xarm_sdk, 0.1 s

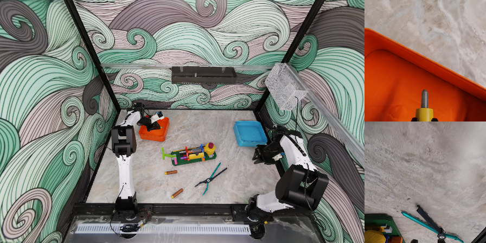R 226 -343 137, 1 28 -96, -99 -11 -4, 18. L 513 219 58, 19 -63 -75, -94 -33 5, 13. Camera -135 54 887, 65 0 -76, 1 -100 1
right.set_servo_cartesian([226.3, -343.0, 137.2, -177.4, 16.1, -83.0])
right.set_gripper_position(160)
left.set_servo_cartesian([512.7, 219.0, 57.9, 176.4, -41.3, -68.1])
left.set_gripper_position(115)

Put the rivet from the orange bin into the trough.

right.set_servo_cartesian([226.4, -342.8, 137.3, -177.4, 16.1, -83.0])
right.set_gripper_position(152)
left.set_servo_cartesian([490.9, 215.5, 119.0, 183.5, -37.4, -76.0])
left.set_gripper_position(0)
